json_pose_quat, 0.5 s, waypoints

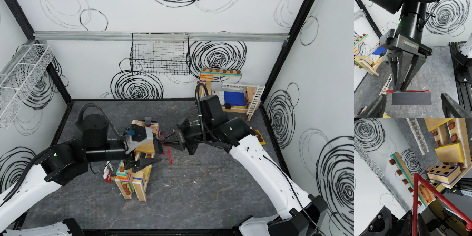R 235 -26 334, 10 86 -50, -53 -38 -75, 5. L 195 9 370, 28 -90 -35, -95 -21 -21, 74. Camera -131 -49 897, 64 -2 -77, -1 -100 1
{"right": {"position": [0.235, -0.026, 0.334], "rotation": [0.488, -0.826, 0.265, 0.099], "gripper": 0.005}, "left": {"position": [0.195, 0.009, 0.370], "rotation": [0.284, 0.601, -0.559, 0.496], "gripper": 0.074}}

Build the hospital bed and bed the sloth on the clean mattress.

{"right": {"position": [0.236, -0.026, 0.334], "rotation": [0.486, -0.826, 0.266, 0.102], "gripper": 0.000}, "left": {"position": [0.195, 0.010, 0.368], "rotation": [0.284, 0.607, -0.555, 0.494], "gripper": 0.032}}
